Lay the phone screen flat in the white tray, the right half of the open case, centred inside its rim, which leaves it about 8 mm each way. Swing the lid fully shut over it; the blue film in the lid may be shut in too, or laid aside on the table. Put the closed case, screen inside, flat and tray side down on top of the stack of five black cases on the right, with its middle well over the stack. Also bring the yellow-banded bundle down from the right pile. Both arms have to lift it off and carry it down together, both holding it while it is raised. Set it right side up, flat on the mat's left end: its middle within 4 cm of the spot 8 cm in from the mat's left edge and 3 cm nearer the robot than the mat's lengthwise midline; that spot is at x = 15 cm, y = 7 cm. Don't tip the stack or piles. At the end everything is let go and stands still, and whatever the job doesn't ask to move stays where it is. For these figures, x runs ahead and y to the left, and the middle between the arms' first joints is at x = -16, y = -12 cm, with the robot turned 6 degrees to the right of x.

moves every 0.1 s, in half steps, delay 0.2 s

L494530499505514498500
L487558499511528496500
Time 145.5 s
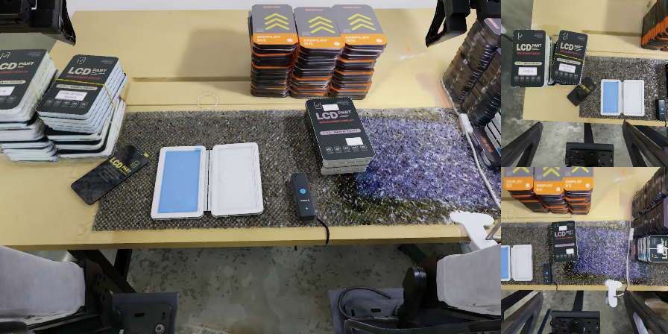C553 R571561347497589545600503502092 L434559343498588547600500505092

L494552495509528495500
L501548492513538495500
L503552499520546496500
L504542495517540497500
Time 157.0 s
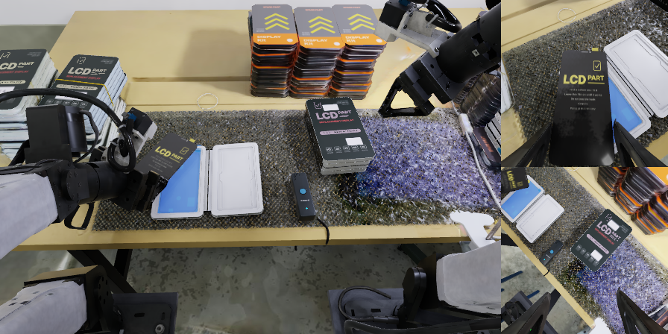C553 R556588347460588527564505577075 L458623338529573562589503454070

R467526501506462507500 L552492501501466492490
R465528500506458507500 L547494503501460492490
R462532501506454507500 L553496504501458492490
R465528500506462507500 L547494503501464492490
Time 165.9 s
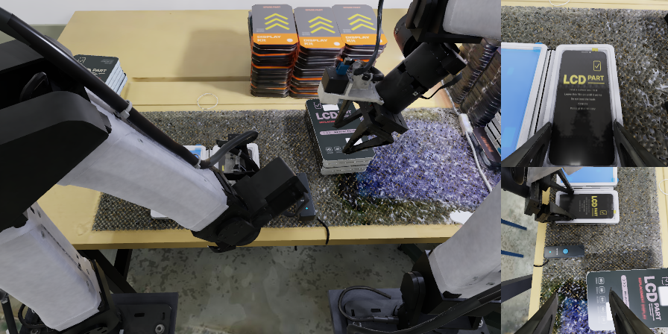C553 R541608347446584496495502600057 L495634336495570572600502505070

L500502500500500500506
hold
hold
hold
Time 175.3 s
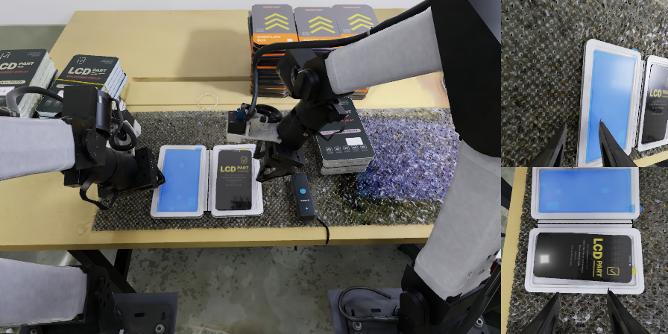C553 R505629346447584495494502600052 L455632340525588540595469509036

L508482512507504494500
L508482512505504494500
L506482511505504494500
L506482511506504496500
L506484511506504496500
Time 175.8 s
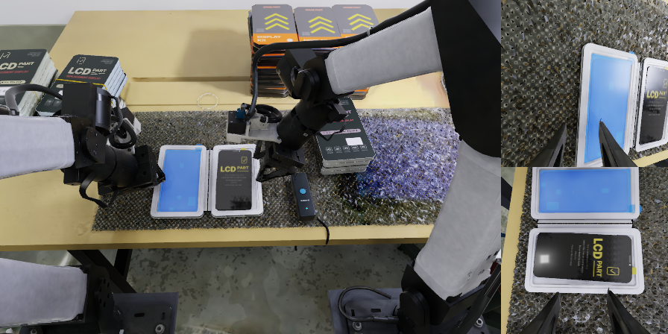C553 R505629346447584495494502600052 L456631340526588541594468508036

L506484511506504496500
R500510500 L508492512506504496500
R502518501 L508498512506506496500
R503522499 L509502509504506495500
R503530493 L510508502502506496500
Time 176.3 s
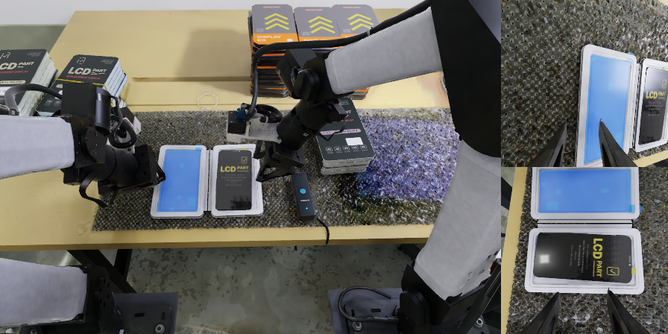C553 R505629347446584496494501600052 L456631342526587543594468508036

R506538487 L511510500502506496500
R509544484493502497500 L511512496500506496500
R512550479491500496500 L510516491498506495500
R512550479489500495500 L510516491500506496500
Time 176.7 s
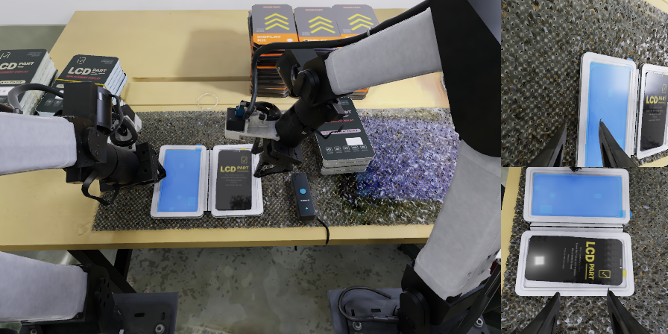C553 R504629349445583499495497600052 L455632343526586543595468507036

R512544479489500495500 L512512492500506496500
R511536481491500496500 L510506491498506495500
R511532481491500496500 L511502494500506496500
R511530481491500496500 L511502496500506496500
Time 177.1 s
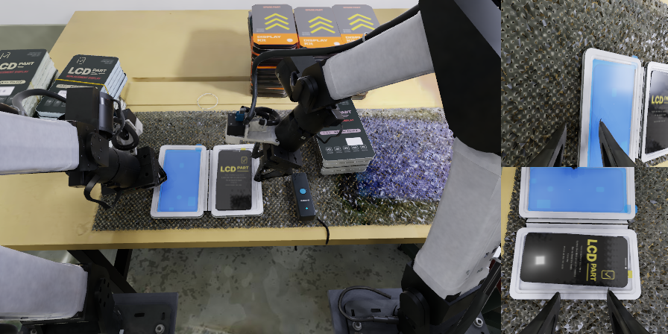C553 R504632348445584498495498600052 L455634342526587543595468507036

R511530481491500496500 L511502496500506496500
R511530481491500496500 L511502496500506496500
R511532481491500496500 L511500496500506496500
R511532481491500496500 L511500496500506496500
R509526484493500497500 L511500496500504496500
R507520490 L511500496500504496500
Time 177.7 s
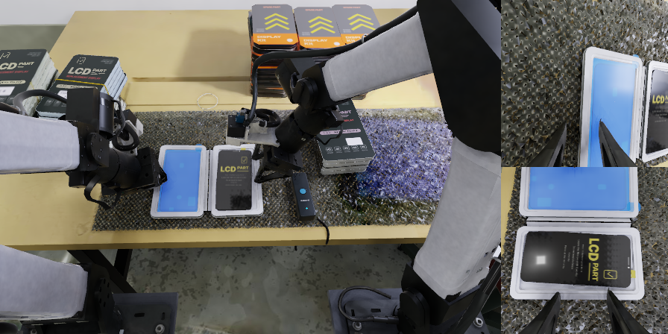C553 R505633347446584497494500600052 L456634342526587543595468507036

R507518490 L511500496500504496500
R507518490 L511500496500504496500
R505518489 L509500495500504496500
R507518490 L509500495500504496500
R507518490 L509500495500504496500
R507518490 L511500496500504496500
R507518490 L511500496500504496500
R507518490 L509500495500504496500
R506516492 L509500495500504496500
R502510495 L509500495500504496500
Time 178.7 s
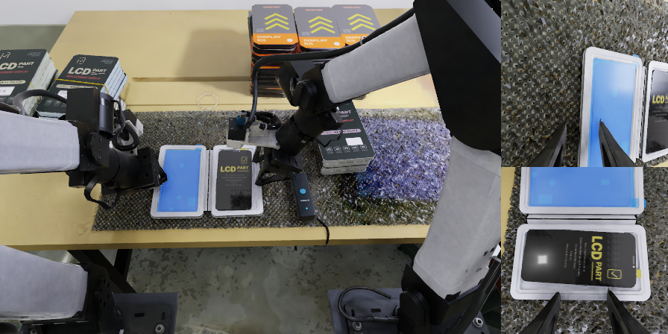C553 R505634347446584496494501600052 L456634342526587543595468507036

R502510495 L511500496500504496500
R502510495 L511500496500504496500
R504510495 L509500495500504496500
R502510495 L508500497500504496500
R502510495 L509500495500504496500
R502510495 L521500496500504496500
R502510495 L532500497500504496500
R502510495 L534500498500504496500
R502510495 L528502495
R502510495 L520502496
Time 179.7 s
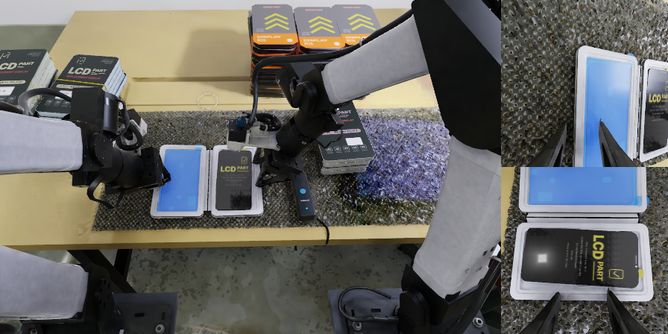C553 R505634347446584496495501600051 L459634343528586543594468504036

R503510493 L520502496
R502510495 L520500496
R502510495 L518498495499502493500
R505510494 L520490494500504491500
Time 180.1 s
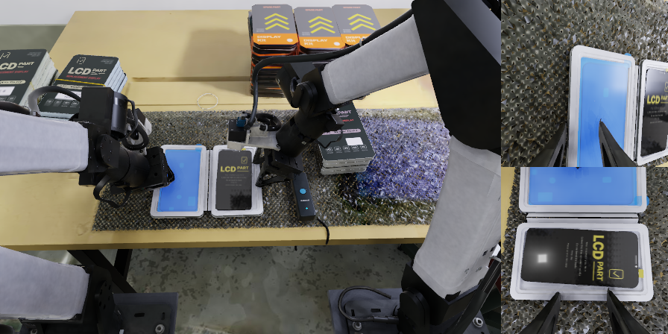C553 R505634347446584496494501600051 L459634343525587543595470506036

R505510494 L522482495500504491500
R505510494 L524470495501504492500
R505510494 L526454501503504493500
R505510494 L531438509506504492500
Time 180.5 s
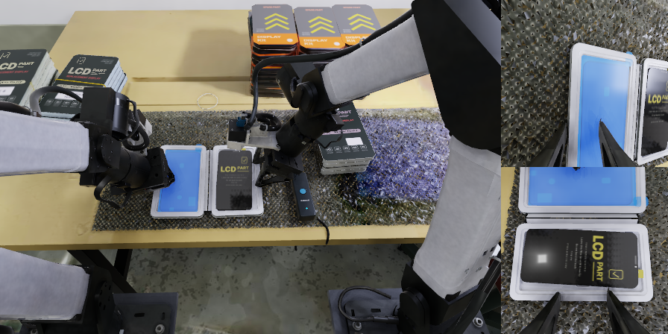C553 R505634347446584496494501600051 L460634341525588541595470507036

R503510493 L535426515508502492500
R502510495 L546420519508504492500
R502510495 L557416519509504491500
R502510495 L571420518510504493500
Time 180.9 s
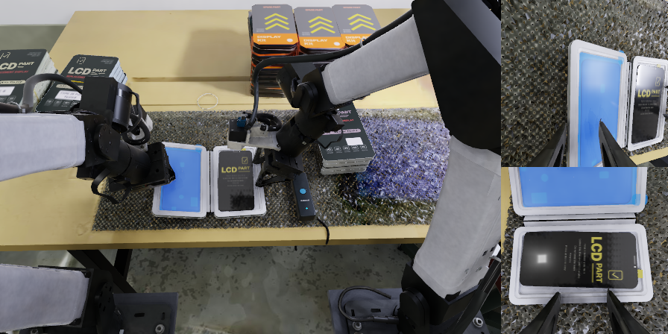C553 R505634347445584496494501600051 L461627340522589539596472508036

R502510495 L580426516508506497500
R516486494 L573438513505502502500
R527464494 L553448513505496509500
R544442500 L542458514505492513500
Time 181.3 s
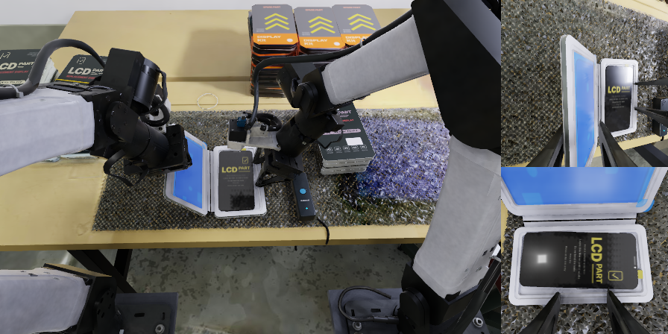C553 R505634347445584496494501600051 L473618341524589540596473502036

R553424513507502499500 L536466514502492514500
R537418530518500504500 L525470513503490512500
R536408542525504509500 L525474513504492511500
R545408537521508507500 L529476513506492511500
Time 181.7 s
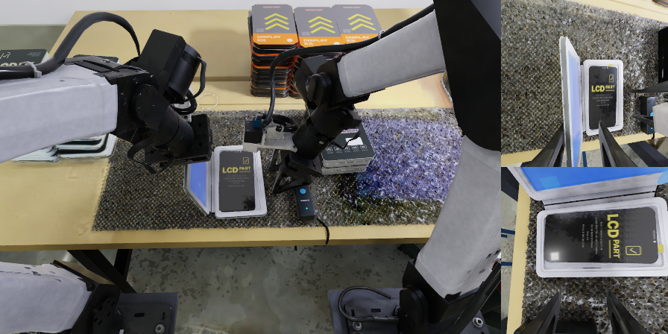C553 R515630343449585489497511599051 L479614342517590539598480502036

R550412535519512506500 L532478512504494511500
R552410536521514507500 L535482511505494513500
R555410533521516507500 L538486513504494515500
R554414531520516505500 L538490513504494515500
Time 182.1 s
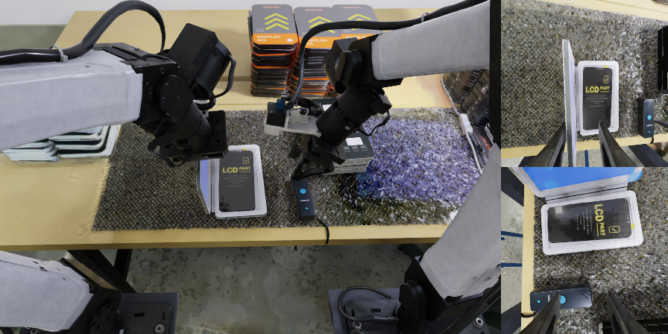C553 R524623344449586494505510599051 L484612342511591540599487502036

R556414532520516505500 L534508513503494517508
R560414531520518505500 L530524511504494520508
R559416531520518505500 L528532510504494520500
R561430530515522505500 L530536511505494518511
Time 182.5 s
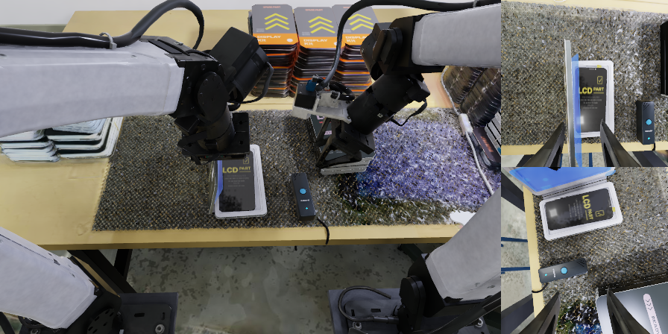C553 R536615345448586500517510598051 L490616342501592538600498502043

R567444528508526506500 L537536516509494515511
R567456526503532508500 L533538515509494510515
R561460525500534509500 L528538515507496503511
R539464522496534509494 L528528515508496508505
